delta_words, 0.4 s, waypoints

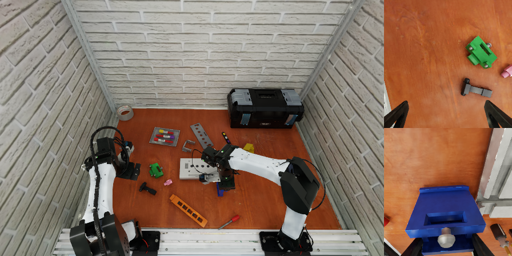R 162 828 338, 17 99 0, 0 0 100, 53. L -276 761 369, 6 93 36, 98 0 -18, 94. Camera 895, 1 78 62, 100 -1 0

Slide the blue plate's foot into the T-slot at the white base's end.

R right 4 up 2 away 6 tipaway 2 cw 3 tipright 1 close 42 L right 0 tipaway 0
